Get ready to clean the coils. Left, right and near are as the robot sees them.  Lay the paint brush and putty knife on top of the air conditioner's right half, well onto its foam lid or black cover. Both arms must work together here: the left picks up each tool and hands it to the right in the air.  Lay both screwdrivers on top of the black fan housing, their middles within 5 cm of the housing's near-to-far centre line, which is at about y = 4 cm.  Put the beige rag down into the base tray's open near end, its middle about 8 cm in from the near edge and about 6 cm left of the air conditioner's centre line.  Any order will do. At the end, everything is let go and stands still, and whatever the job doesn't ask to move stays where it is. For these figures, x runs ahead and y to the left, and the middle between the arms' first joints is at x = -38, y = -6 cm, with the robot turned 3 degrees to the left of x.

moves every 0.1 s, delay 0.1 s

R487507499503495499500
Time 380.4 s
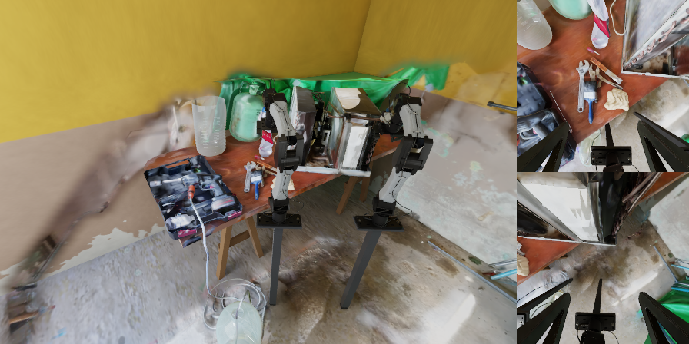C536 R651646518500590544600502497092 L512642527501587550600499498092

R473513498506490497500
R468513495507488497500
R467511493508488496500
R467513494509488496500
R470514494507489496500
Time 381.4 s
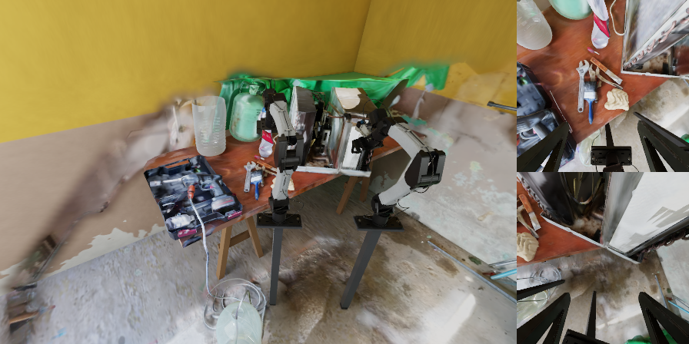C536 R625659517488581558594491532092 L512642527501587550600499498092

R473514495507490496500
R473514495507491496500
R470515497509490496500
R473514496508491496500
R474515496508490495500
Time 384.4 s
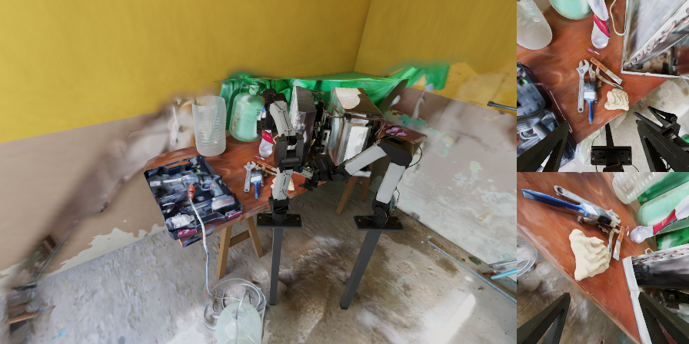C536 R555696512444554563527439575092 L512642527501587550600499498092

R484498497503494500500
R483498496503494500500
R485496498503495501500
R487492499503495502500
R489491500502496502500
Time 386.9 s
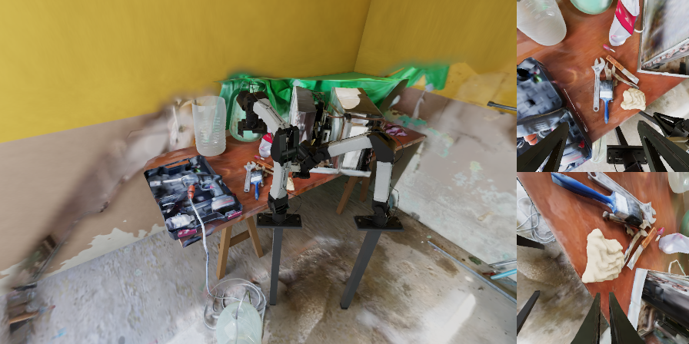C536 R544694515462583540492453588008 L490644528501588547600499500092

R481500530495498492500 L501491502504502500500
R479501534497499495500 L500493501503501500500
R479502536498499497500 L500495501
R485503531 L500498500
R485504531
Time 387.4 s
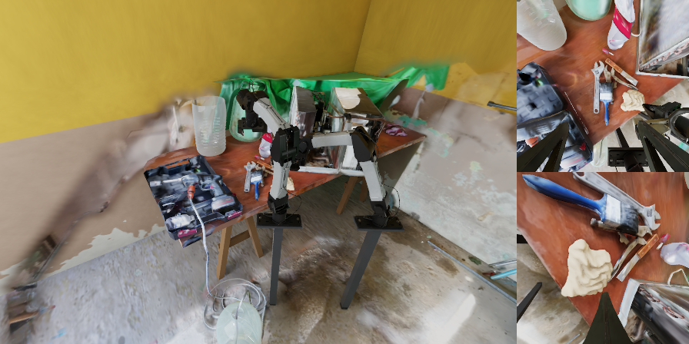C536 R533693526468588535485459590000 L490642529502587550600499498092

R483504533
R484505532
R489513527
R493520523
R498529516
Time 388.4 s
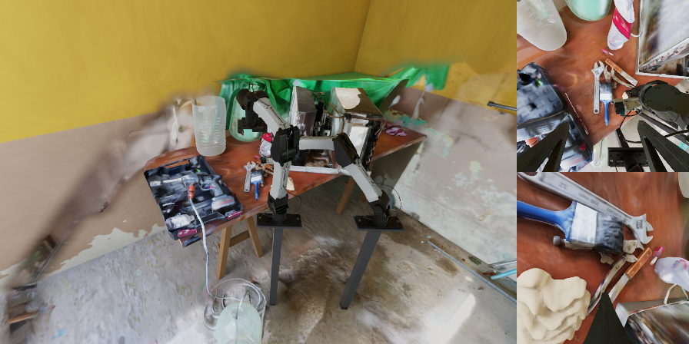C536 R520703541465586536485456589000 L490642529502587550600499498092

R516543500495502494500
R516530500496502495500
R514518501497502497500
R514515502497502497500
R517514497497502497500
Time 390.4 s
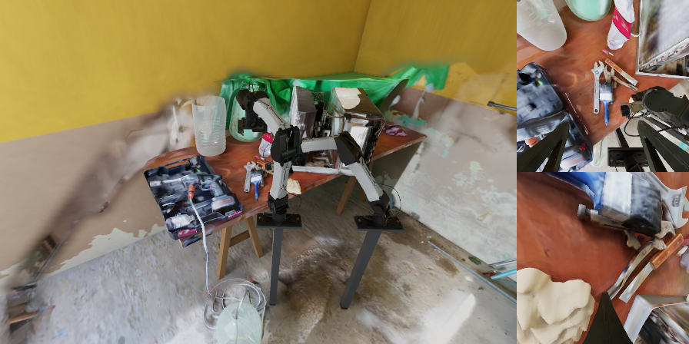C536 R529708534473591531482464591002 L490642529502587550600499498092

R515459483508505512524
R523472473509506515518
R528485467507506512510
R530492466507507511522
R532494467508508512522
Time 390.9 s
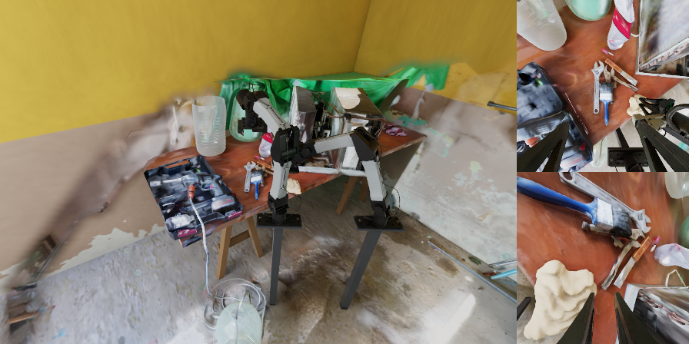C536 R534697527457580541492451587033 L490642529502587550600499498092

R532494469507508511510
R532492470507508512522
R531492472507508512522
R531494473506508511511
R523495482504508508500
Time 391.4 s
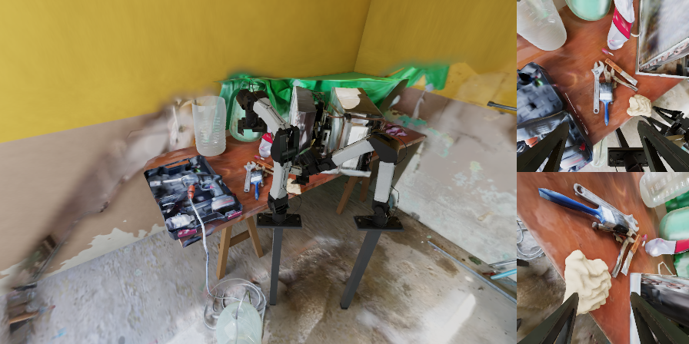C536 R544697514446567552506442581070 L490642529502587550600499498092

R520496486504507507522
R518496488504507507522
R519497487504506506510
R517496489503506506500
R516495491503506505500
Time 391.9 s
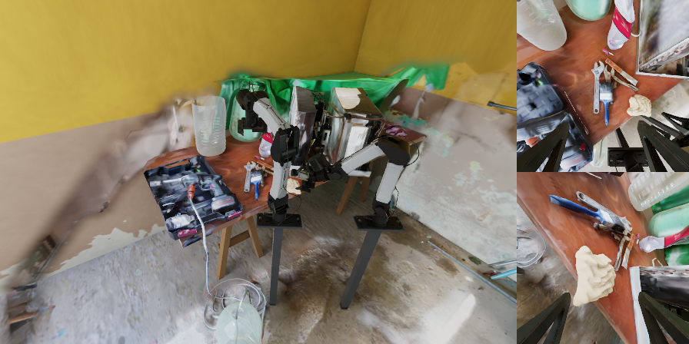C536 R549696507442559557514438577092 L490642529502587550600499498092

R514496493502506505500
R513496494502505505500
R513496494502505504500
R513497493502505504500
R511496494502504504500
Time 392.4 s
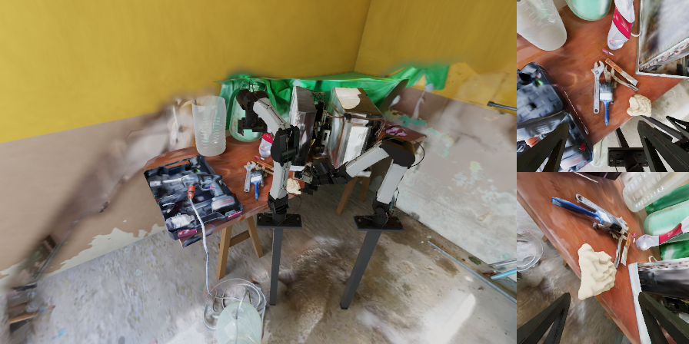C536 R552696504441554560519437575092 L490642529502587550600499498092

R510496497501504503500
R508497499501504502500
R507496500501504502500
R507497499501503502500
R507497499500503502500
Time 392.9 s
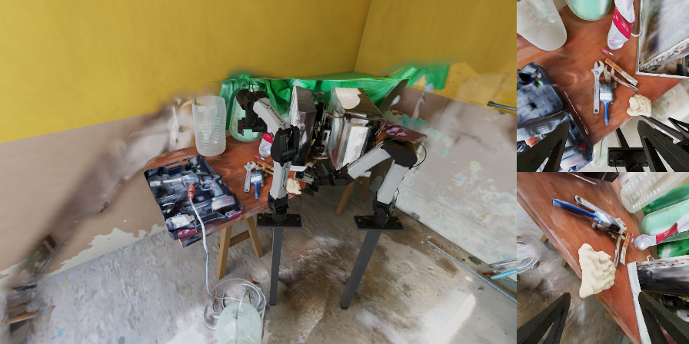C536 R553696503441553561520436574092 L490642529502587550600499498092

R505497500500503502500
R503498500
R502500500
hold
hold
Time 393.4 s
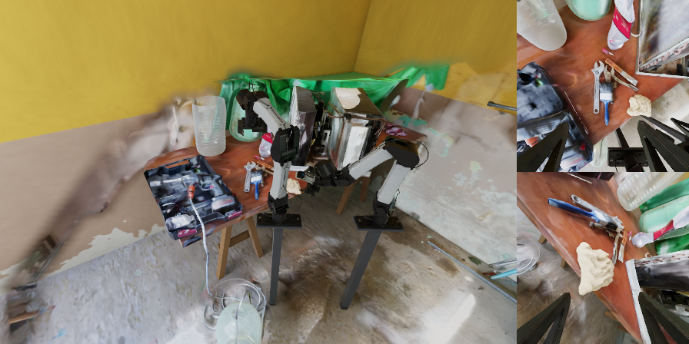C536 R555695503442551563524437574092 L490642529502587550600499498092

hold
R500508501507497495500
R501517501513494490500
R503528502518492483500
R506539502520491478500
R506538502521491477500
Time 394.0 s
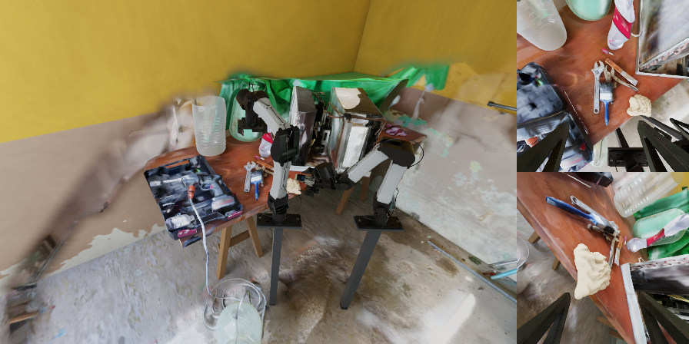C536 R554697504440544567520427566092 L490642529502587550600499498092

R506537502522491476500
R506537502522491475500
R507538502522491475500
R506536503521491475500
R504535505520492476500
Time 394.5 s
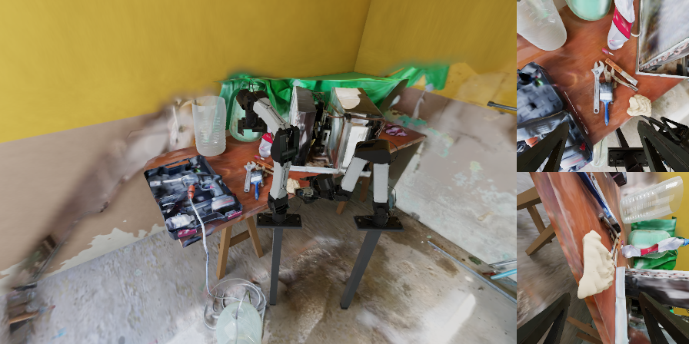C536 R554707505441536572499410544092 L490642529502587550600499498092

R498529510514494480500
R494525516509496484500
R488512518506497491500
R486506519504498496500
R490505513503498497493
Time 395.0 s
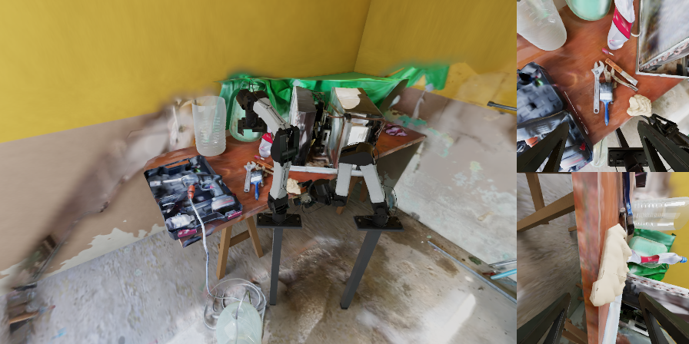C536 R553714508443535574481406530092 L490642529502587550600499498092

R493506508501498497493
R495506506501498497500
R495506506501498498500
R496506505
R496506506
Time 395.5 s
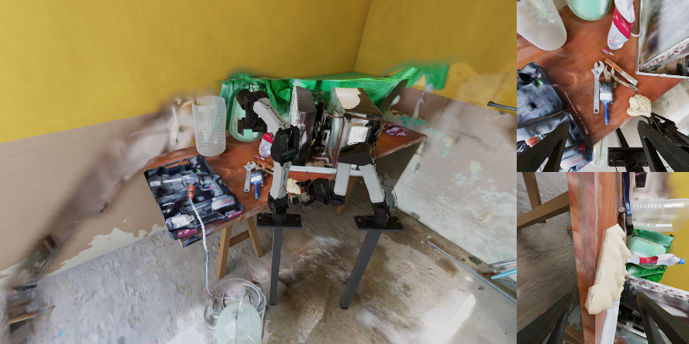C536 R552714509443535574480406528085 L490642529502587550600499498092

R497504504500499498492
R497502502500499499492
R499502500
R500502500
R501502500
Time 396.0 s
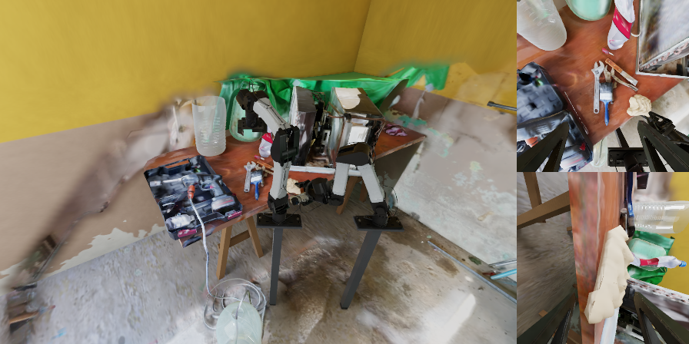C536 R550715511442535574479406528078 L490642529502587550600499498092

hold
R501501500500500500460
R501501500500500500460
R501500500500500500460
R500500500500500500461
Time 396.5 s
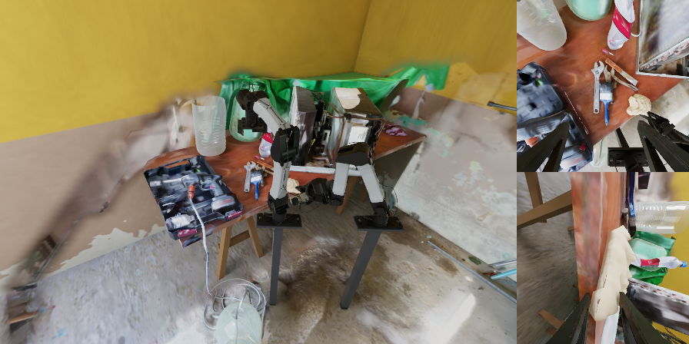C536 R551715511442535574478406528034 L490642529502587550600499498092

R501501500500500499471
R503504499499500498477
R503504499499500498478
R503504499499500498478
R502488503
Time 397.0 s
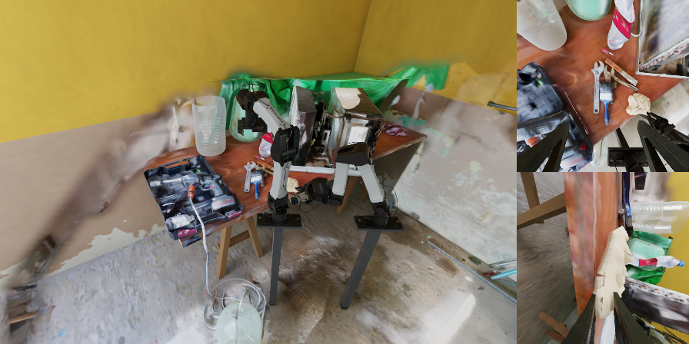C536 R550714511442534574480406527023 L490642529502587550600499498092

R501472506
R500457512500502501490
R497447517502504504490
R492436525504507507490
R488428531506510509480
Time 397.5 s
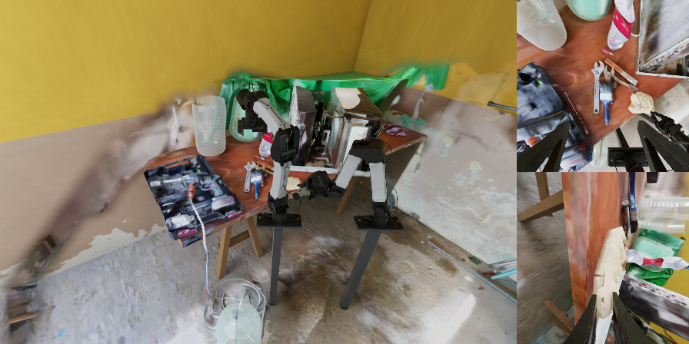C536 R553709513447544573470410533021 L490642529502587550600499498092

R487424535506512511481
R490422537507515511481
R494438528506512511490
R495453517506509511490
R497466509505506510490
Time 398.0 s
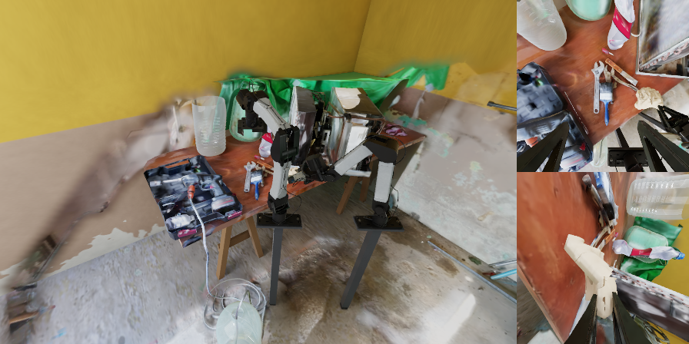C536 R550692524456543579474410534020 L490642529502587550600499498092

R497471507505504509490
R496471506505504510490
R495471506505504510490
R496474505504503508490
R496480503503502506490
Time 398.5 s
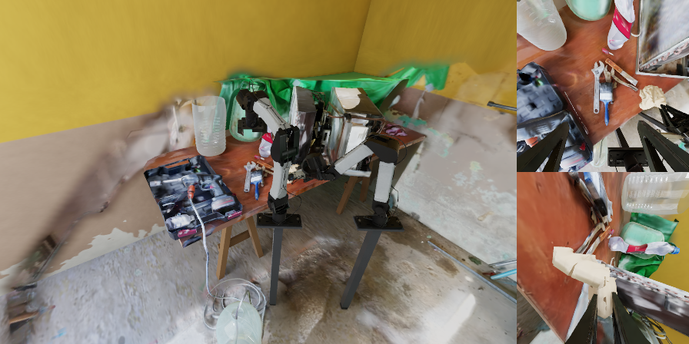C536 R550689525457539581478408533019 L490642529502587550600499498092

R498489501502501504490
R499497500
R499501499
R499502498
R499502499
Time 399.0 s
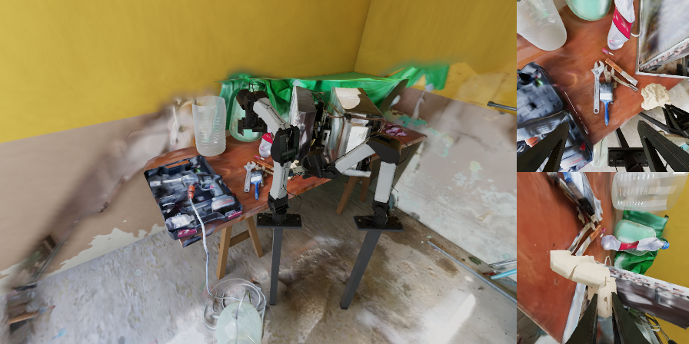C536 R550684526457535583484406531018 L490642529502587550600499498092

R500502499
R500502499
R500502499
R500502500
R500502500
R500502500
R500502499
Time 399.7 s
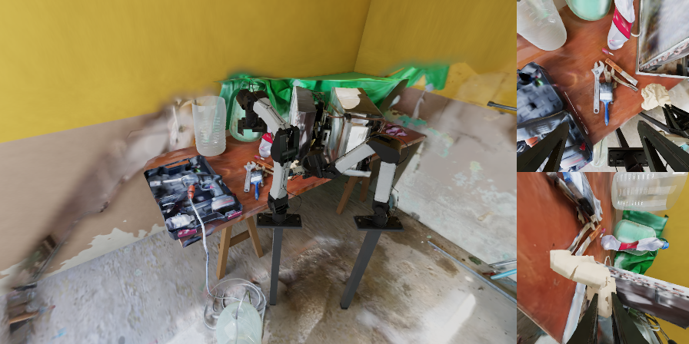C536 R550684526456535583484406531017 L490642529502587550600499498092

R500502499
R500502500
R500502500
R500502500
R500502499
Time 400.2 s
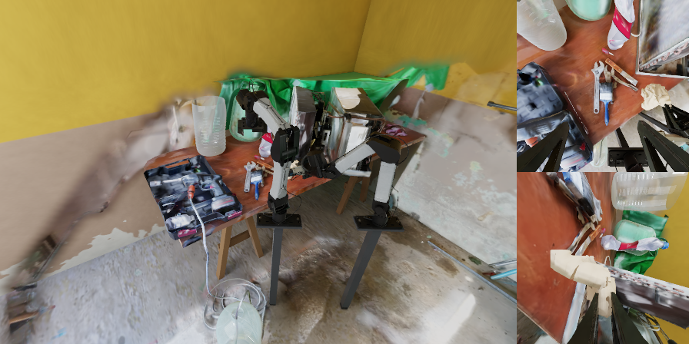C536 R550684526456535583484406531016 L490642529502587550600499498092

R500502500
R500502500
R500502500
R500502500
R500502499
R500502499
R500502500
hold
hold
R500502500
hold
R500502499
R500502499
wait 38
R513498509500502500491
R526496517500505500491
R535493521500506500491
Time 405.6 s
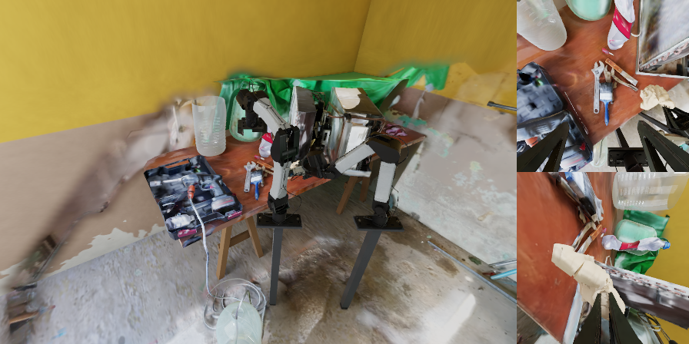C536 R551686527458536583483407532010 L490642529502587550600499498092

R538486524501507501491
R536481523502506502491
R535482522502505502491
R536485521501505501491
R536485521501505501491
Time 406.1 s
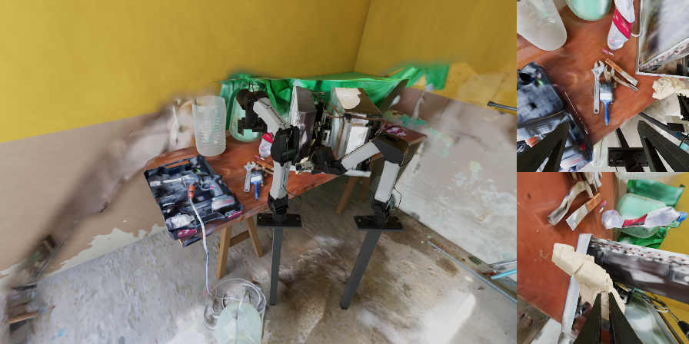C536 R567684537469537588487407535010 L490642529502587550600499498092

R535485521501504501491
R534485522502504502491
R534486523502504501491
R532488522502504501491
R526490527501503501491
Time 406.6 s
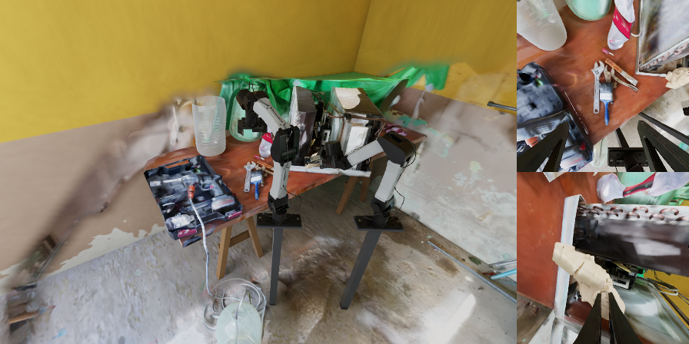C536 R583683547479538590491407536010 L490642529502587550600499498092

R520491532501502501491
R514492534
R506495539501499501491
R501497543
R499496546502499502491
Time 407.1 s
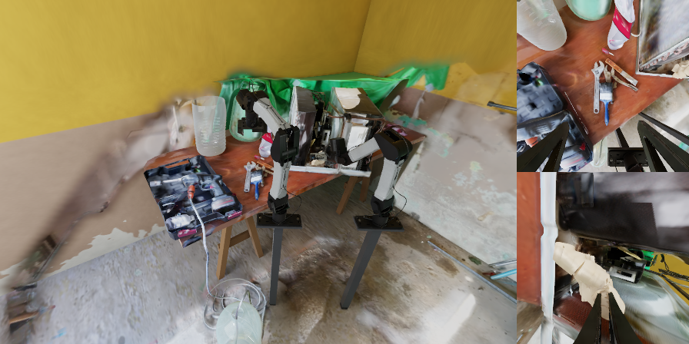C536 R593685558485540590492409540010 L490642529502587550600499498092

R500500545501499501491
R500504544499499501491
R500501533
R499511515494498500491
R498519500489498499491
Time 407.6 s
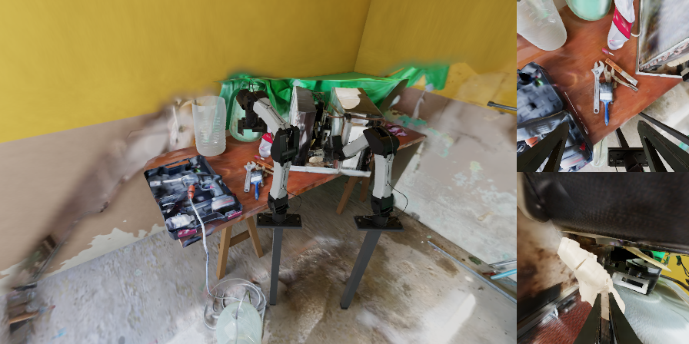C536 R595692572487545588492411544010 L490642529502587550600499498092

R497523495486498499491
R498528492483498499491
R499536487478499499491
R500542483475499498491
R498526493484500500491
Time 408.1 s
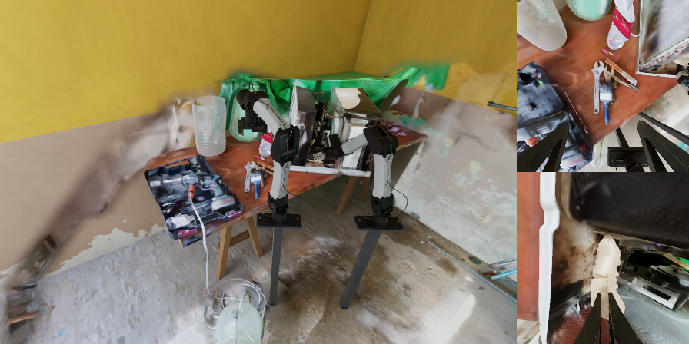C536 R596701568489565575486424564010 L490642529502587550600499498092

R495507502494500503491
R496506503497500504491 L502515497496500500492
R496508502497499503491 L503529494492500500492
R496508502497499503491 L504540491489500500500
R496508502497499503491 L503530493492500501500
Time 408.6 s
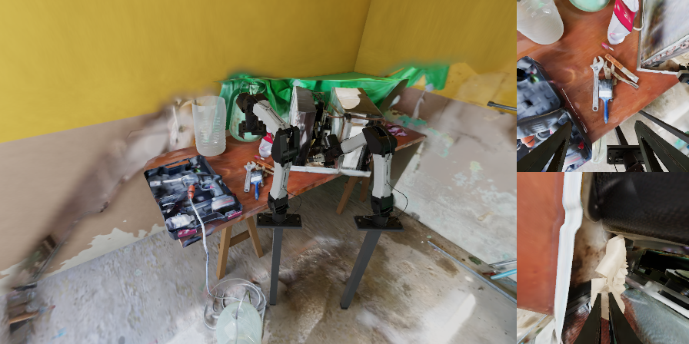C536 R596704567491570571486429569010 L490648527503589545600497499085

R497506502497499502526 L504530493492501502492
R497505502498499502526 L505532493492501502492
R498504502498499502517 L506539491489501502500
R500494503 L505530494491500502500
R501482501 L504530493491500502492
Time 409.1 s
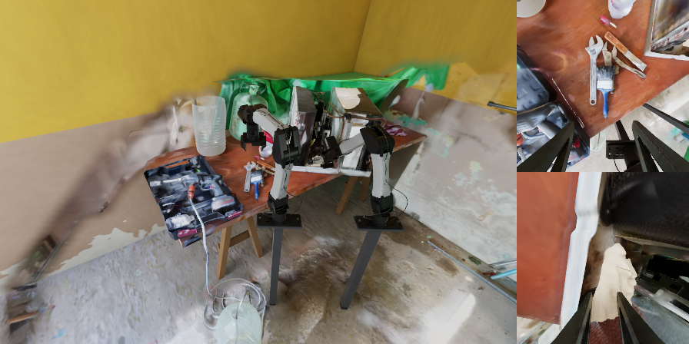C536 R595708566488574567486432572034 L492663524503594533600497499078

R501476497501501500500 L504534493491500502492
R501469495 L505541491488500501500
R500468497503501501500 L504530493491500501500
R499465496505502503500 L504531494491500502491
R499465493504503504500 L504537494489500502491
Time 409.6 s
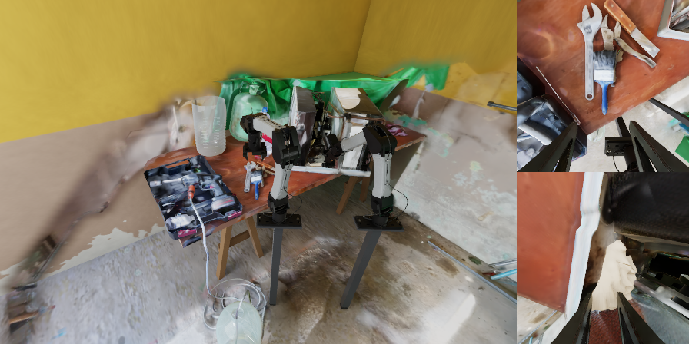C536 R596706564489576564487436575034 L493676520502598522600498499068

R499464489504503505500 L506545491486500501500
R498470491504502505500 L503536493489500501500
R498474487504504507500 L503537492489500501492
R499479481502505509500 L503539492488500501492
R500481474501507510500 L505547490486500500500
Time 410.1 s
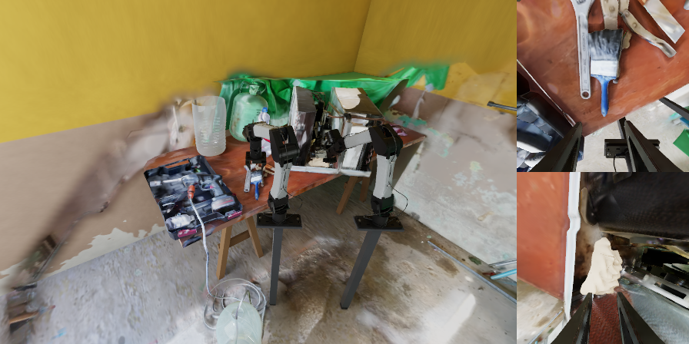C536 R597696562487574566495433574034 L494690517502599510600498500056

R500486477500505508500 L504538491488500500500
R498485472500507511500 L503522494492500501500
R498484466500509515500 L502509499496501501500
R497479460500511518500 L502506500497501501500
R497476460501512520500 L502506500497501501500
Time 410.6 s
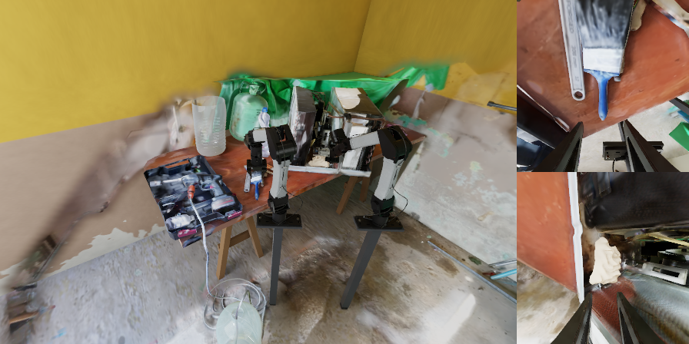C536 R598691554484571568513433573034 L495699515502600501600498500055

R498479462500512520500 L502506500
R499485465499511518500 L502506500
R499489470499509515500 L501505500
R499495478499506509500 L500503500
R499497480499505507500
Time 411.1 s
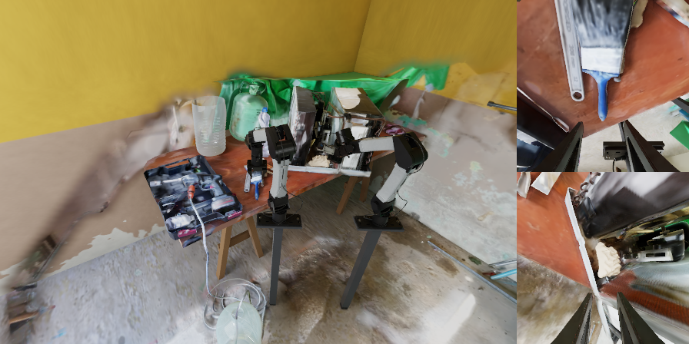C536 R597682543478566572537438569034 L496701515501600499600499500055

R500498481499504506500
R501498481500504506500
R501496483500504505500
R501498483500504504500
R501498484500503504500
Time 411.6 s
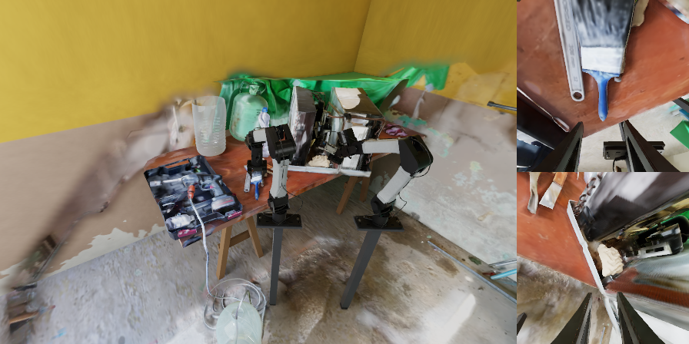C536 R597680538475564572546442567034 L496701515501600498600499499055

R502499484500504504500
R503500486500503503500
R502502488
R503503490
R502504491
